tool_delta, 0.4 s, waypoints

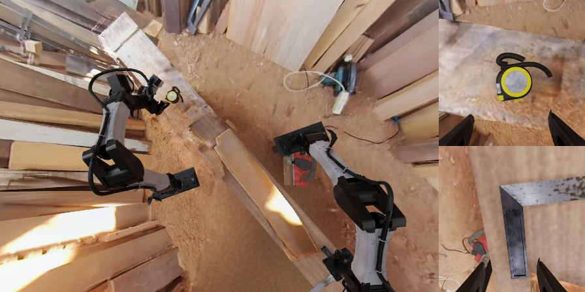R 379 808 -374, 16 97 -18, -84 4 -54, 53. L -344 768 291, 35 85 40, 76 -1 -64, 79. Camera 850, -10 99 10, 99 10 0

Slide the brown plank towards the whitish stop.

R514500479497506498501 L500500500500500500501
